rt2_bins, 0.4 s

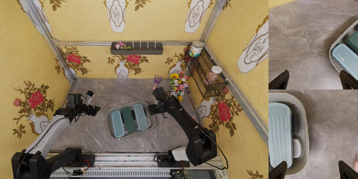R 291 -214 149, 33 6 -94, 22 -97 1, 89. L 310 235 173, 62 -30 -72, -43 -90 0, 89. Camera -133 -59 885, 64 1 -77, 0 -100 0

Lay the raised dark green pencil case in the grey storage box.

0 128 128 128 129 127 127 0 128 128 128 128 128 128 0
